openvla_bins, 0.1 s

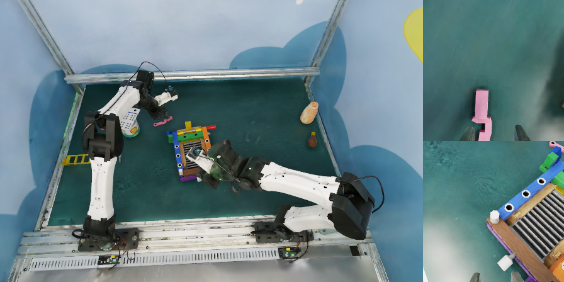R -39 105 873, -64 9 76, 46 -75 48, 24. L -205 -118 1122, 41 30 86, 53 69 -49, 32. Camera 946, 0 -54 -84

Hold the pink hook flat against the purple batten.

128 128 128 128 128 128 65 128 129 128 128 128 128 90
